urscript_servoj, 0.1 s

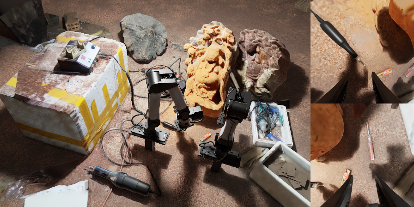R joints 1 81 20 -10 1 12, 227 -194 107, 32 -1 -95, -18 -98 -5, 50. L joints -60 93 24 -12 -18 -102, 150 37 86, 34 3 -94, 64 -73 21, 51. Camera -767 -130 1309, 63 24 -74, 35 -94 0
servoj([0.0186, 1.4151, 0.3469, -0.1793, 0.0162, 0.2023]) # right
rq_move(122) # right
servoj([-1.0532, 1.6159, 0.4109, -0.2140, -0.3082, -1.7859]) # left
rq_move(117) # left

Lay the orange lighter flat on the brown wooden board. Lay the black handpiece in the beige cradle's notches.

servoj([0.2053, 1.4150, 0.2973, -0.1728, 0.1025, 0.5434]) # right
rq_move(120) # right
servoj([-0.9422, 1.5750, 0.3845, -0.2726, -0.2690, -1.8434]) # left
rq_move(114) # left
